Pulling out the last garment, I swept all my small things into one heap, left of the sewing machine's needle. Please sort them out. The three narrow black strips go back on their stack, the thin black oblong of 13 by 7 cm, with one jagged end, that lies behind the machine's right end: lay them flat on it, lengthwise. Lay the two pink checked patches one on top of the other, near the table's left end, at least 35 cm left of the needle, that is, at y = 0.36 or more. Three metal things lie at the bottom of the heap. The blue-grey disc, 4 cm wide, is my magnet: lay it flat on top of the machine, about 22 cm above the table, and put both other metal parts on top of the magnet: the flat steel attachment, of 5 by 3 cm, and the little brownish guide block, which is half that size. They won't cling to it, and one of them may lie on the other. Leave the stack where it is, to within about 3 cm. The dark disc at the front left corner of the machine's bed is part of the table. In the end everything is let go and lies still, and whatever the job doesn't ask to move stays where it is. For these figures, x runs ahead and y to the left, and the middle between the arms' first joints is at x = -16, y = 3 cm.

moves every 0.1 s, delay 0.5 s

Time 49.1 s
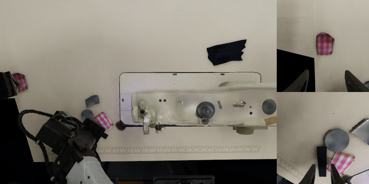C594 R466681210500600503558497581027 L407667245501600500596500528061

R504514497498500496494
R504514497498500496494
R503512497498500497494
R502507498499500498494
R503506499499500499494
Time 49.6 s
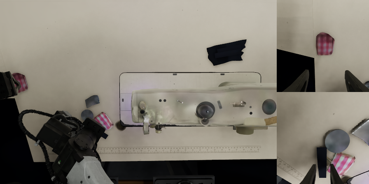C594 R466681210500600503558497581024 L407667245501600500596500528061

R503506499499500499495
R502506498498500499495
R503506498498500498495
R503506498498501498495
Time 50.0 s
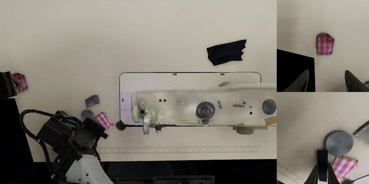C594 R466683210502600503558497582016 L407667245501600500596500528062

R503505498498500499507
R502505499
R502505498
R502505498
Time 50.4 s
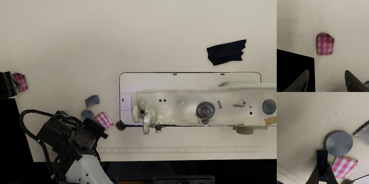C594 R466683210502600503558496582013 L407667245501600500596500528062

R502505499
R502499498
R502492498
R503480506499499499500 L504500499
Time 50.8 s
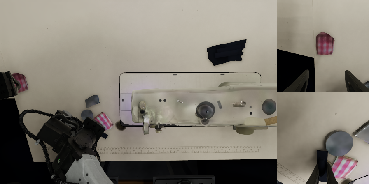C594 R466683210502600503558496582013 L407667245501600500596500528062

R504467513500497499500 L508501497
R504455520501496499500 L511500496501500501500
R503458519502497501500 L508496499503500502500
R507460525502496501500 L508490502505499503500
R512463529502494500500 L509484505507499505500
R511459537504493500500 L511481505508498505500
R511462542505492501500 L513481505508498505500
R513467541504491499500 L512483505508498504500
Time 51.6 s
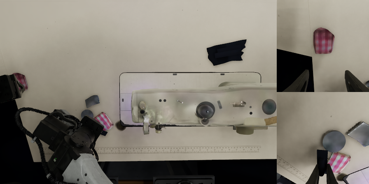C594 R466678213502600503556496583013 L409671242503600495596498528062

R514471539503490499500 L512485504507498504500
R515472541504490499500 L512485504507498504500
R517471541504490499500 L513485504507497504500
R517471541505490500500 L513485504508497504500
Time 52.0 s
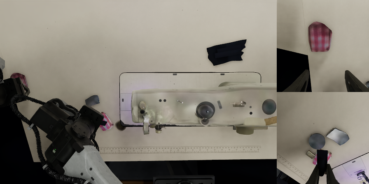C594 R467670222501600506553494584013 L412672240503600496596498528062

R518473541505490500500 L513485504508497504500
R520474541505490500500 L512485504508497504500
R520475540504490499500 L512485505508497504500
R523476539504490500500 L512486505508497504500
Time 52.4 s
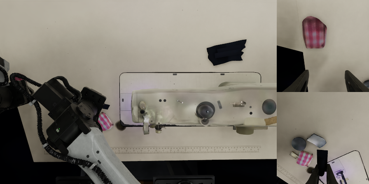C594 R470666236501600509548491588013 L415672238502600497596499530062

R526476537504490500500 L512487504508497504500
R528477534504490500500 L512487504508498504500
R531478532504490500500 L512487504508498504500
R533480530504490500500 L512487505508497504500
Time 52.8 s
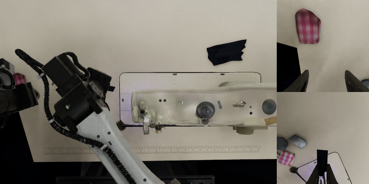C594 R475662249500599513541488590013 L419672237501600499595499531062

R535481526504490500500 L512487505508497504500
R538482522503490501500 L512488504508497504500
R540483519503490501500 L511488504508497504500
R539484517503490502500 L511488504508497504500
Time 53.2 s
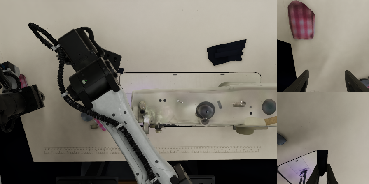C594 R483660262500599517535485592013 L423672235500600501594500533062

R539485512502489502500 L510488504508497504500
R539487506502489503500 L511488504508497504500
R538486503502489503500 L510488504507497504500
R538481502503489504500 L510488504507497505496
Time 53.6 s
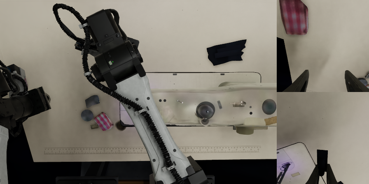C594 R495659270501598518528483594013 L427673234499600502594500534062

R537472504506489505500 L510489503507497505500
R536468504507489505500 L510489502507497505500
R537468502506489505500 L510488503508497504500
R538469501506489505500 L510488504508497504500
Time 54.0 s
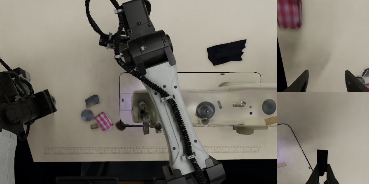C594 R510663272504599513522486597013 L431673232499600504593500536062

R537472499505489504500 L510488504508497504500
R538473497504489504500 L510489504508497504500
R538473497504489503500 L510489503508496504500
R537473495503489503500 L510489503507496504500
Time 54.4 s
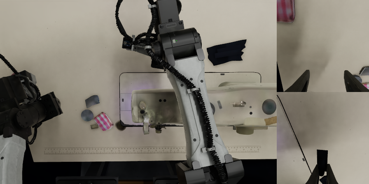C594 R524666272503600509515490598013 L435674230498600505593500537059

R538475493501489503500 L510489503507496504500
R538477491500489503500 L510489503508497504500
R537479491499489503500 L510489502508497504500
R538483493498489503500 L510489503508497504495
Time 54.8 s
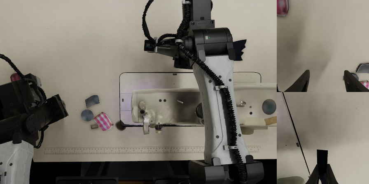C594 R538667272502600507508492599013 L438674229497600507592500539059

R538488494497489503500 L510489504508496504495
R537495492495490503500 L510490504507496503500
R535503489494490502500 L510490502507496503500
R533506489494490502500 L511490502508496503500
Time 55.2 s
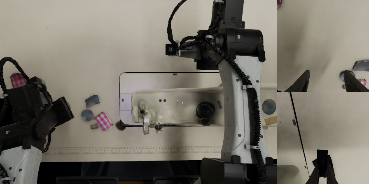C594 R552667270503600505501495600013 L442674227496600508592501540059

R528505491495490502500 L510490502508496503500
R521507494497492501500 L512490502508496503500
R516509495498493501500 L513491503508496503500
R509509496500495501500 L515492501508496503500
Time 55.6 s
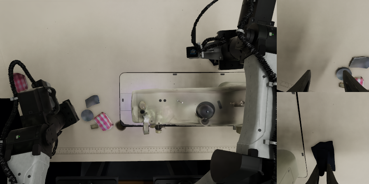C594 R566668270503600502494498600013 L446674226495599509591501542055

R506511498501497501500 L515492501509495503500
R504510498 L514493501509495503500
R505505502 L514494501509495503500
R505499502 L509493504508495503500
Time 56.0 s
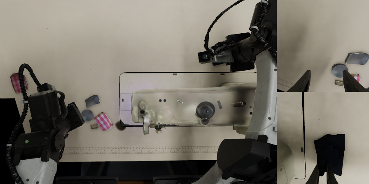C594 R575675268501600496487504599013 L450674224494599510590501543055

R504497502 L508494505508495503500
R504496500 L507494506508495503500
R504496499 L507495504508496502500
R504496498 L505494505508497502500
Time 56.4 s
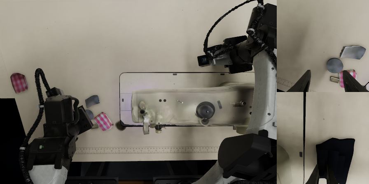C594 R575681266501600495484505599013 L455675221492599512590502545055

R503495498 L503495507508497502500
R503495498 L503496508508498502500
R503495499 L503498507508498502500
R504495498 L503499507507499502500
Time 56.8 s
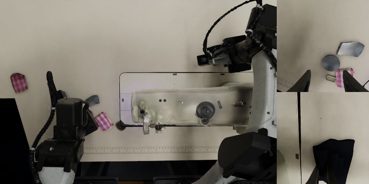C594 R575682267501600496484504599013 L459676220491599512588502547055

R503495499 L503496508507499502500
R502495499 L502494510507499502500
R501495499 L501493509507499502500
R501495499 L500493508506499502500
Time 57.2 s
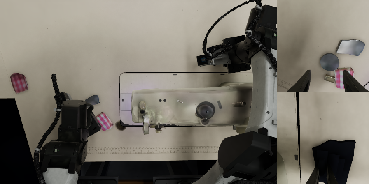C594 R575683267502600496483504599013 L460678219490599513588502548055

R501495499 L500493507506499502500
R501495499 L500493507506499501500
R500495500 L500493506505499501500
R498495500 L500494505504499501500
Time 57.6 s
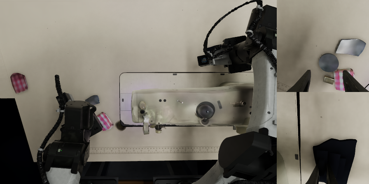C594 R576683267501600496484504599013 L461679219490598515588502548055

R498495500 L500497503
R498495500 L500499502
R498495500
R498495500
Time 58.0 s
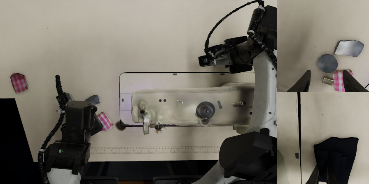C594 R577683267501600496484504599013 L461679220489598517588501548055

R498496500
R499495501
R499496501
R500496502
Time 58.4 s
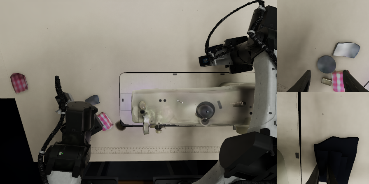C594 R577683267501600496483504599013 L461678221488597519587501549055

R500496502
R500496502
R500496502
R500496502
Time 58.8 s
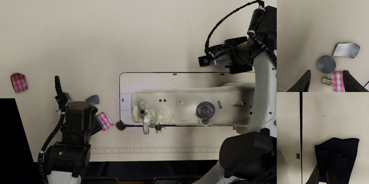C594 R576683266500600496483504599013 L461678221488597519587501549055

R500496502
R500496502
R500497502
R500497501
R500498500
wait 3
R500502499
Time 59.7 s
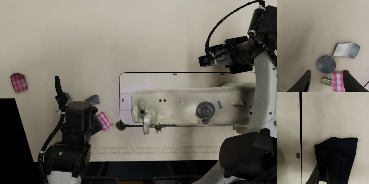C594 R577682267500600496483504599013 L461678221488597519587501549055

R500502499
R500502499499500500514 L500505500
R500502499499500500511 L500511501
R500502499499500500506 L500515501
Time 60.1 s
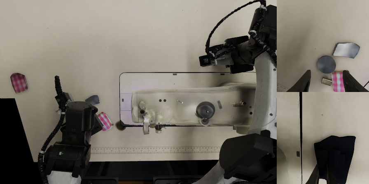C594 R577681267501600497483503599013 L461678221488597519587501549055

L500518498
R500497500 L500519498
R500492500 L500518497
R501481502502500499511 L500516497
R501475504503500499511 L499514497
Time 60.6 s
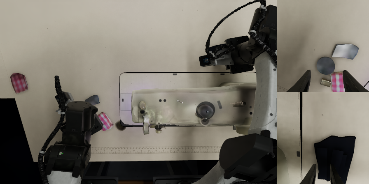C594 R577681267501600497483503599024 L461678221488597521587500549055

R500477503503500500507 L499513497
R500474504504500500513 L499512496497500500500
R500476502503500500513 L500511495497501500500
R499478502503500500507 L500511494496501500500
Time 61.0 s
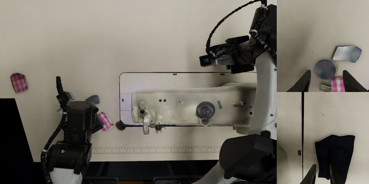C594 R577680267501600497483503599026 L461681222488597522587499549055

R499480502 L500511494496500500500
R499483502 L499510494496500500500
R499484502502500500500 L500509495497500500500
R499486502 L500505497
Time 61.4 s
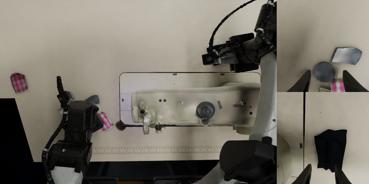C594 R577674268501600499483501599044 L461682222488597523587499549055

R499487501502500501500 L501503499
R499487502
R499490502
R499492502 L500502499
